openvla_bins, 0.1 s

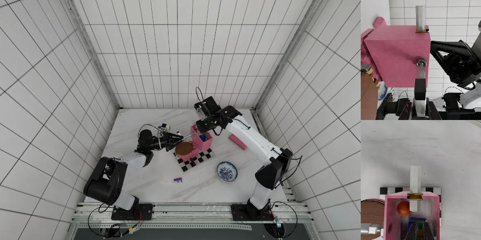R 112 37 793, -24 22 95, 88 -36 31, 8. L 3 101 775, 97 -17 15, 0 -65 -76, 18. Camera 882, 0 -64 -76

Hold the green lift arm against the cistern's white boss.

128 128 128 128 128 128 0 129 128 129 128 128 128 0
